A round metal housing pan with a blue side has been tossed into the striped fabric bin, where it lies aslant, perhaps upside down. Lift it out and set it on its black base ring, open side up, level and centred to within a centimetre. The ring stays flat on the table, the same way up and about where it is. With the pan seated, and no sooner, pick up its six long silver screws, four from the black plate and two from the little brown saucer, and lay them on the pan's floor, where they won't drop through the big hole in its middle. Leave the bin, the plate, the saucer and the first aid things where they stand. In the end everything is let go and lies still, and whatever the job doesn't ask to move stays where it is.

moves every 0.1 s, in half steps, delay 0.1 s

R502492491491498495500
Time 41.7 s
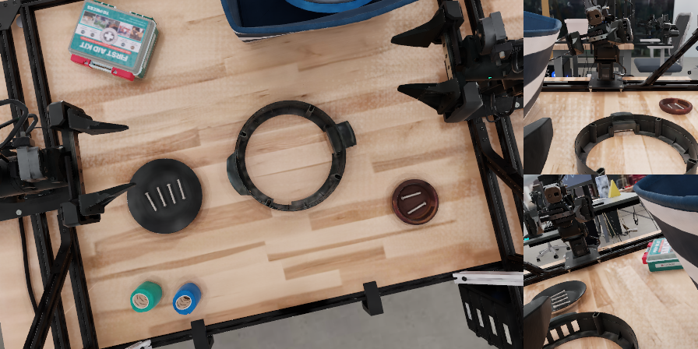C587 R553624298400502498499524597080 L452623263598498518518498402080

R506486481483496489500
R512472473471494481490
R513462468465494473490
R509450470462498465483
R505444477462504459489
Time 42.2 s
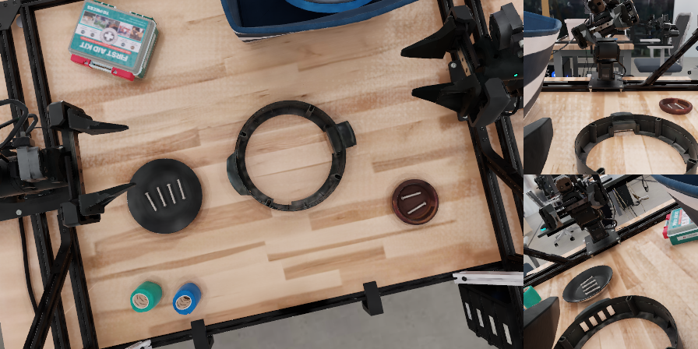C587 R555617293402516491499544590069 L452623263598498518518498402080

R485430505471518452477
R466422531482528443482
R449436567503532440483
R441458593517530440492
R442486610527520438495
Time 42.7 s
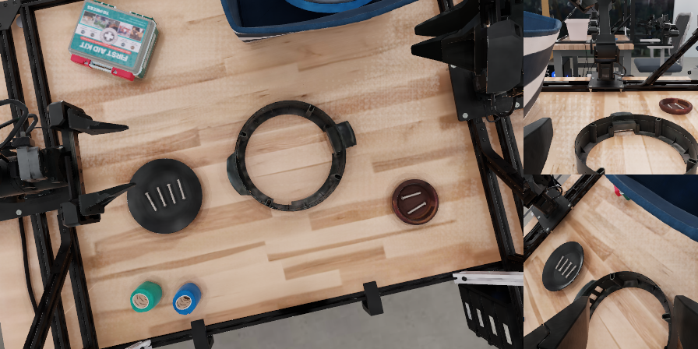C587 R548600300418557505539548578040 L452623263598498518518498402080

R448502612527514438500
R464512592519508450500
R476510567513504463500
R489506533506500481500
R498502511503500494500
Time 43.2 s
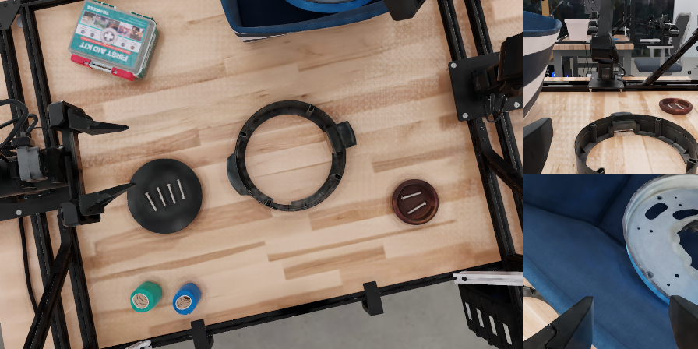C587 R537602322451584524560512579037 L452623263598498518518498402080

hold
hold
hold
R488520508493500490500
R474538517485500484500
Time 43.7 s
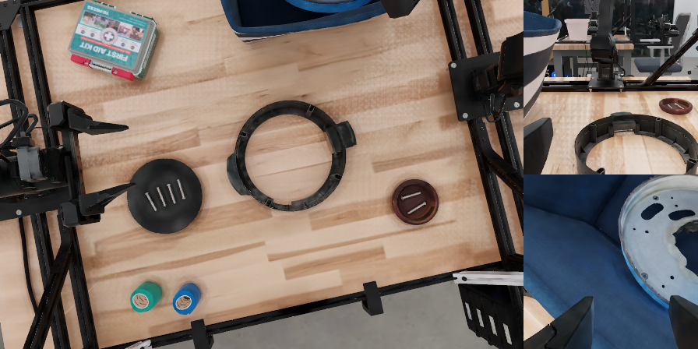C587 R536602323453585524560511579037 L452623263598498518518498402080

R454564529472500474500
R442582536462500468500
R434594542458498466500
R430594544458498472500
R434584542461498480500
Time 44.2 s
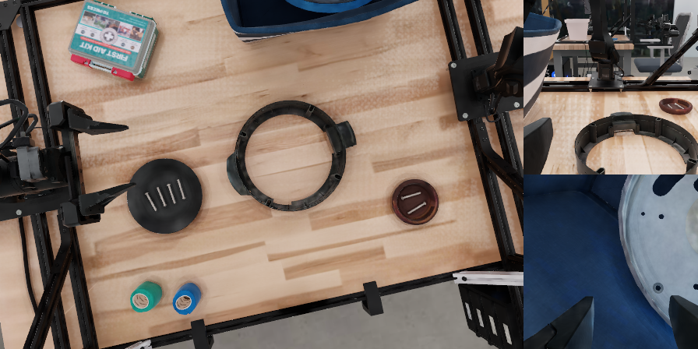C587 R523621332475597497564519575037 L452623263598498518518498402080

R441574538465498484500
R460548526477498492500
R475532518487498496500
R488512508
R496504504
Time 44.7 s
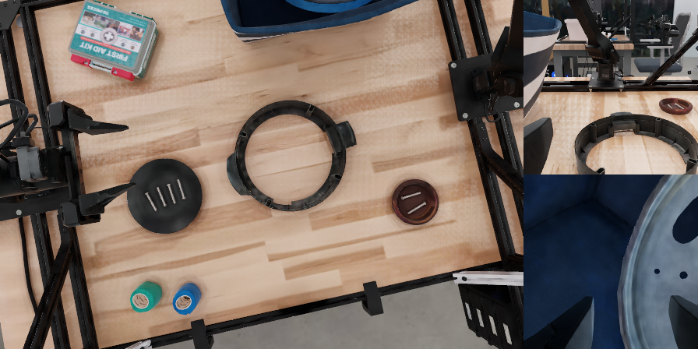C587 R512635339484596476565528570037 L452623263598498518518498402080

R500500500
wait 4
R501510493500502503500
R505524486499502507500
R504534484499502507500
R502538483
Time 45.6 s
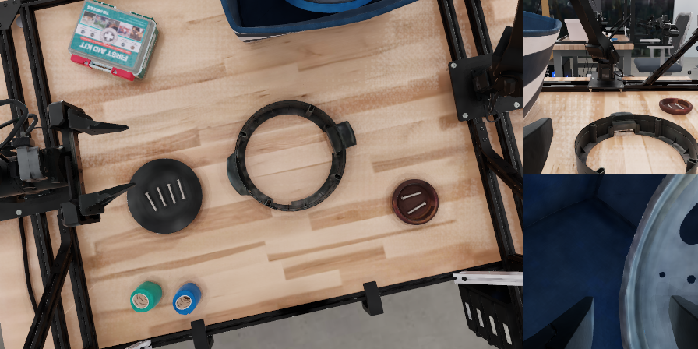C587 R512639337482595475565531570037 L452623263598498518518498402080

R501530487
R501522490
R500510497500502500463
R500504500500502500463
R499500501500500500477
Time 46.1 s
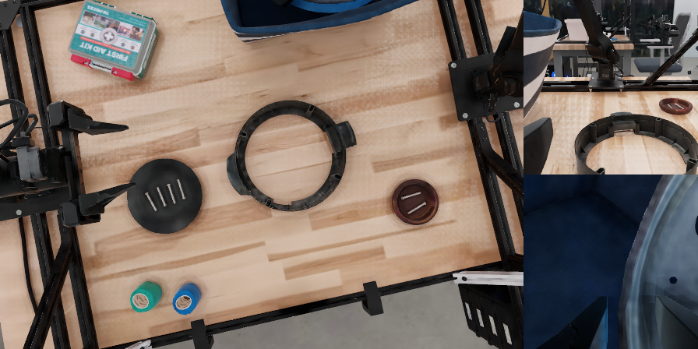C587 R513644335481595475565531569017 L452623263598498518518498402080

R501502499500500500491
R500502500500500500491
R500502500500500500491
hold
hold
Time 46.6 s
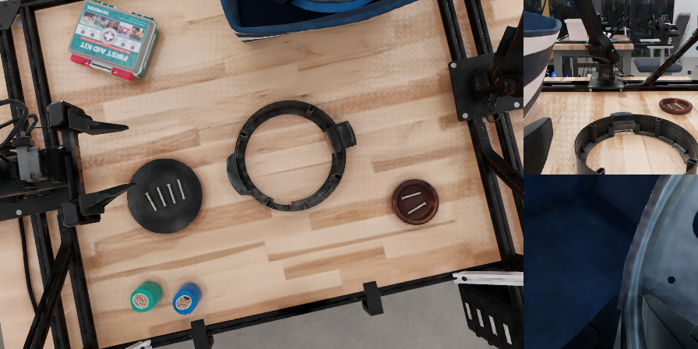C587 R513644335480595476565531569010 L452623263598498518518498402080

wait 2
R501486496500498503491
R501470493503496506491
R502450486505492510491
R504438481505488513492
R505434477506488514494
R506432476506490517495
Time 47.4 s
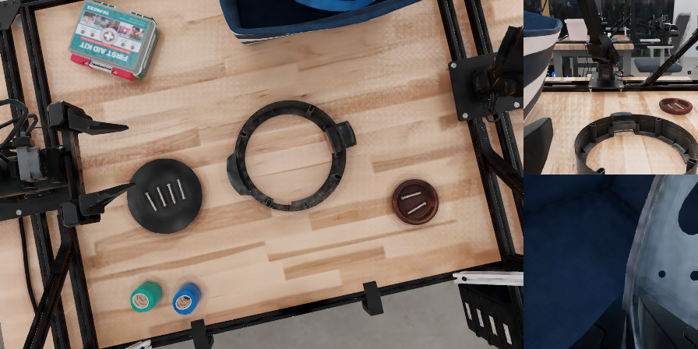C587 R514635332476594477559533574006 L452623263598498518518498402080

R505432477509492517495
R505432477511492518495
R501434479512492519495
R499432480515492522495
R495430482519494523495
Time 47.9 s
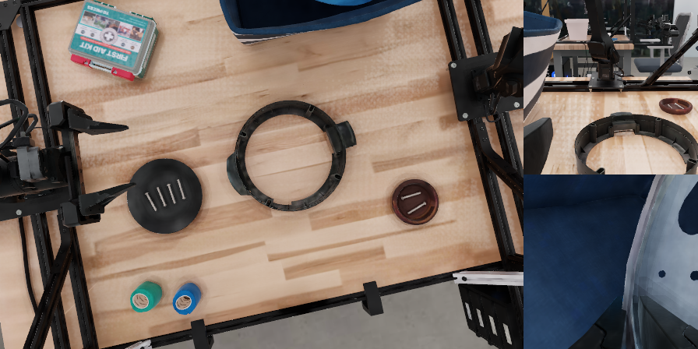C587 R514619326464591481548535580006 L452623263598498518518498402080

R491428483521494525495
R489424479527488527495
R491418475535484530495
R503434467543470521495
R514452464547460508495
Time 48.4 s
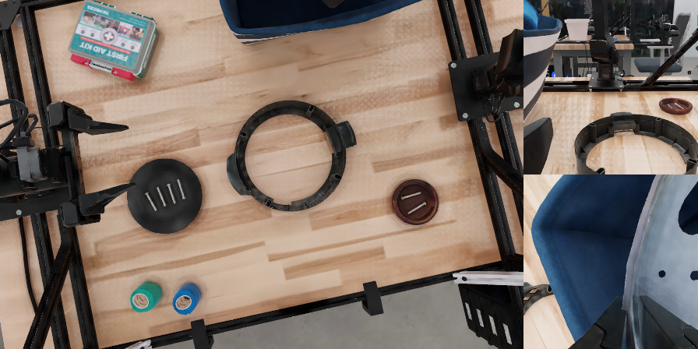C587 R513602320447585496531523592006 L452623263598498518518498402080

R529474448544452494495
R541486432539450487495
R549498423535448483495
R552504420532448480495
R552506417530446482495
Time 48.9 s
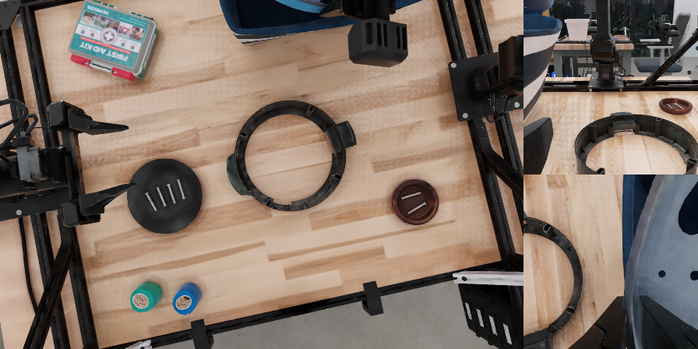C587 R522599303454589503488490599006 L452623263598498518518498402080

R550508416529444483495
R546512412526442486495
R545512410525440488495
R537520409522440491495
R533526405521438495495
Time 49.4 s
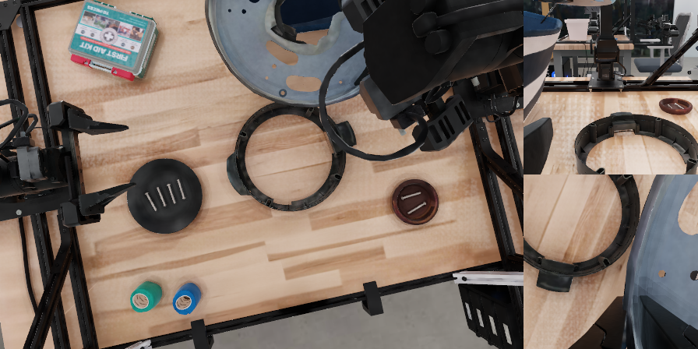C587 R534603281466594503439475575006 L452623263598498518518498402080

R527542403518438498495
R526554401515436498495
R518580416506448497495
R513600430499462499495
R505618459490484496495
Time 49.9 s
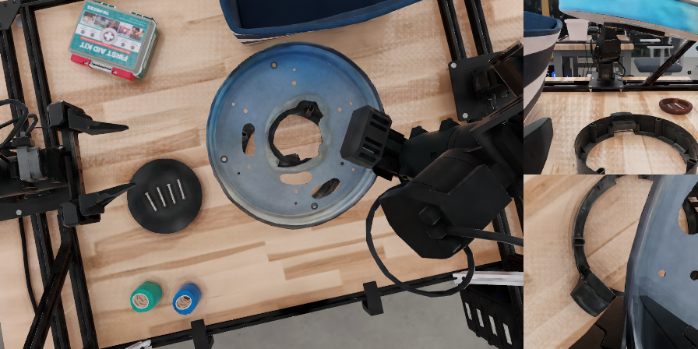C587 R541619258470595497410472532006 L452623263598498518518498402080

R503622479483496495495
R499616499480506495495
R496608504481510496495
R495574506486508498495
R495546506490506499495
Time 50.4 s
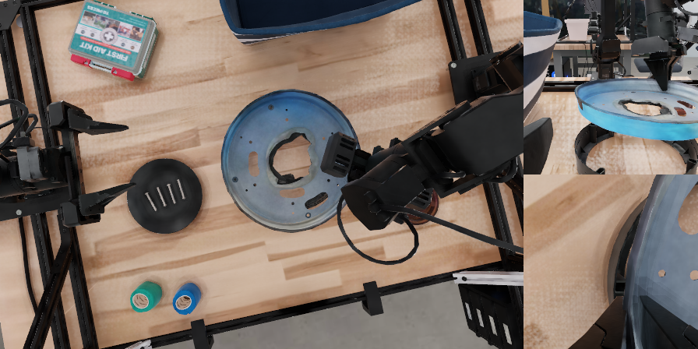C587 R542648255475596485408482535006 L452623263598498518518498402080

R496516502
R496502499
R499496499
R499496499
R499494499
R497496500
R499496499
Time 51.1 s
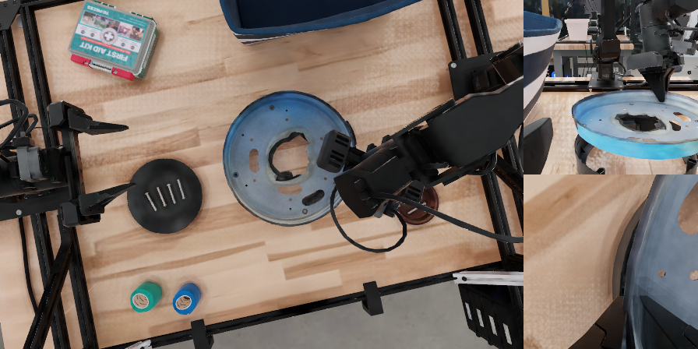C587 R541653256475595482409483538006 L452623263598498518518498402080

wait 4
R503502506500500494495
R505504513500500489495
R506512517501498484495
R508520518501498482495
R505520513501500487495
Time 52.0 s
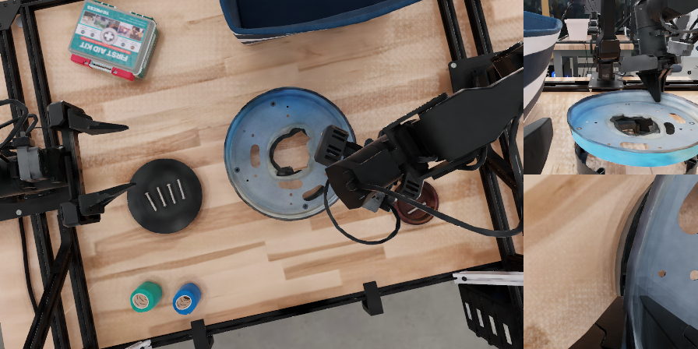C587 R542654258482597482408490538006 L452623263598498518518498402080

R502518504
R500520500
R500520500
R500516500
R501512499
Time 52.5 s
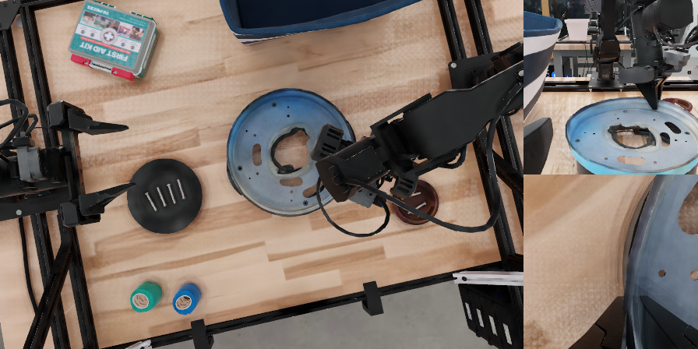C587 R542658259486597482408493538006 L452623263598498518518498402080

R503508500
R501504501
hold
hold
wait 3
R500500500500500500519 L503506497511502515494
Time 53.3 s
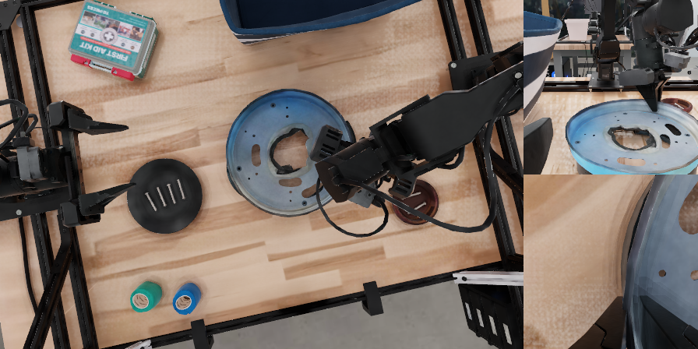C587 R542659259485597482408493538006 L452623263598498518518498402080

R500496500500500500519 L507512493521504530494
R500486500500500500521 L511518488536512552487
R499478499500500500508 L514524485544518568490
R510462495500504500500 L514530485547526573484
R521448495500508500500 L513532482545530575489
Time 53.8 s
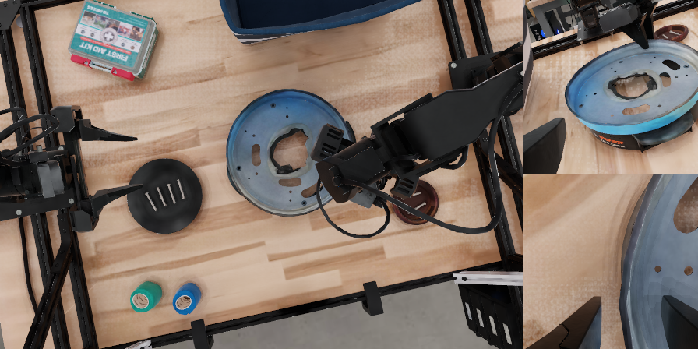C587 R543656259486597483408493538029 L455627261594533513503528404064

R562450483502538491496 L513534482543536575483
R594460472505566483500 L512534484538542573488
R615480464506586476491 L511536485534548572483
R616494466508590477493 L509538481528550572489
R609520467506580479492 L509538481521552571483
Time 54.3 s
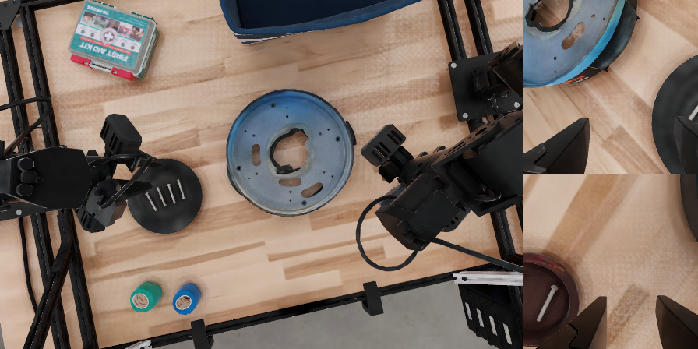C587 R562647253491599493435500576022 L458637257557582505446542428039

R598538471505570483495 L508540483517556573488
R562546483504540490500 L506556481510554566484
R531546490501516496500 L506568481504550561490
R507526498 L505564488501530537494
R503510500 L504552493499512516500
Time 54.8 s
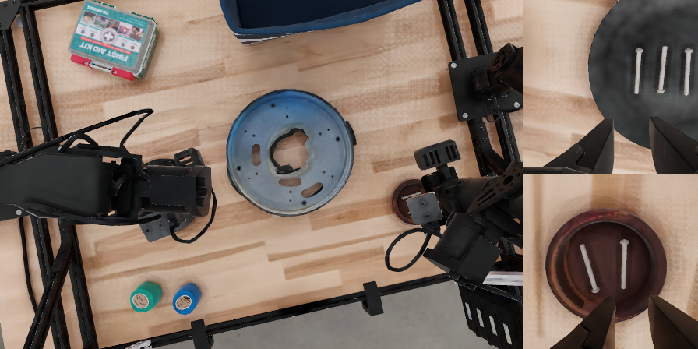C587 R578655247499600499469501595016 L460650252505600501406505465016

L503528497
L500508500
hold
hold
hold
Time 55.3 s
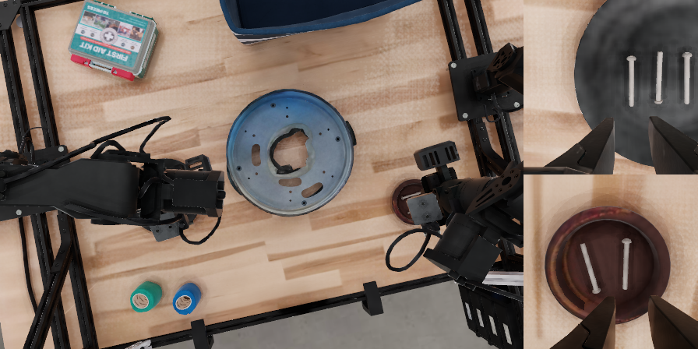C587 R578656247499600499469501595016 L461655252501600500405501468016

R500518500 L500518497
R499536499500502500500 L498536496
R499556499 L497556494500496500500
R499566499501504499500 L497568494
R499556499 L498558496
R499542499 L500544497
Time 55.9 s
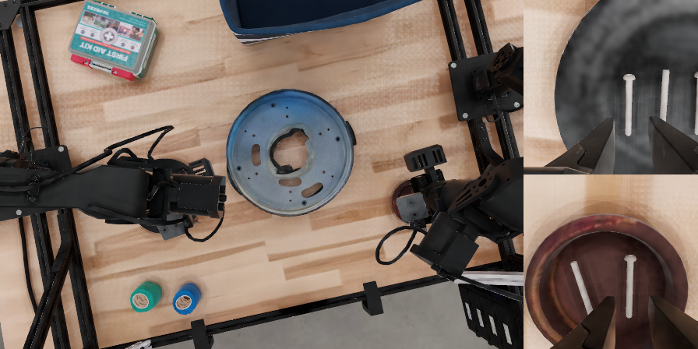C587 R578667247499600499471501596016 L460667251502600500406502466016

R497528500 L503528500
R500522500 L500522500
R500510500 L500510500
L499504501
hold
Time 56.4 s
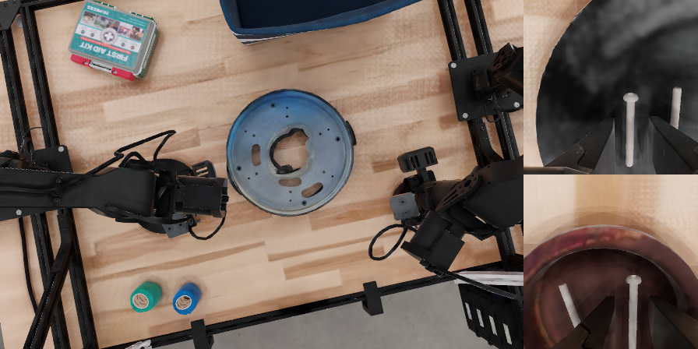C587 R578673247500600499472501596016 L460672250502600500406502466016

hold
R500502500 L500502500
R500506500 L500506500
R500506500500500500484 L500504500500500500484
R500504500500500500484 L499502501500500500484
R501504501500500500494 L499502499500500500494
R503504503 L497504500
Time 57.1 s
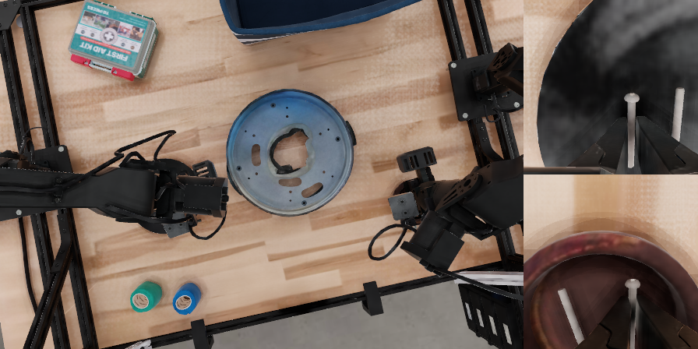C587 R577673247498600499472501596003 L460673250502600500406502466003

R503504503
R503504503
R503504503
R503504503
R503504503
R503504503
R503504503 L501472501
R503504503 L504442501
R503504503 L516400501
R503504503 L521376501
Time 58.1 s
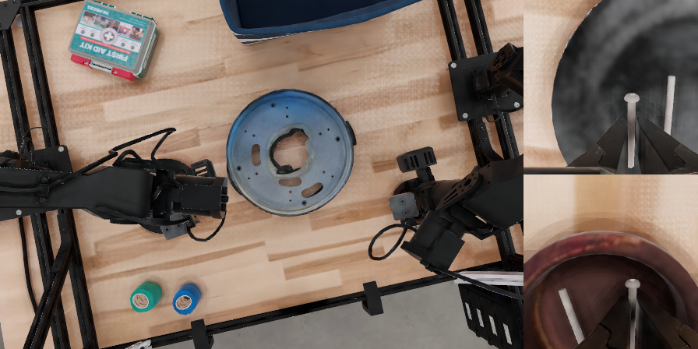C587 R577673247498600499472501596003 L461665250502600500406502466003

R503504503 L567394504500494497497
R503504503 L602428507500490500497
R503504503 L631466509500488500497
R503504503 L636488509500488500497
R503504503 L621518508500490500497
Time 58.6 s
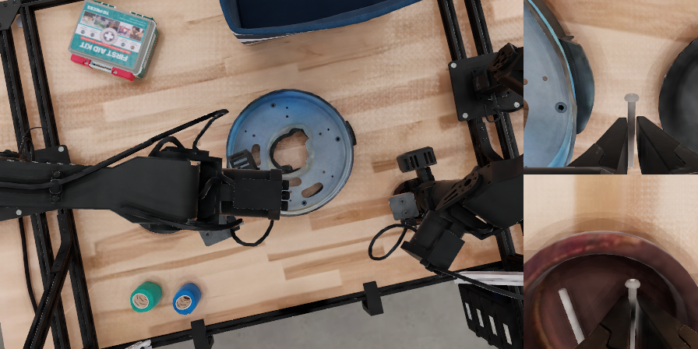C587 R577673247498600499472501596003 L483646252502600500408502460003

R503504503 L605536507499492499497
R503504503 L567556504
R503504503 L538562503
R503504503 L516554501
R503504503 L510540501
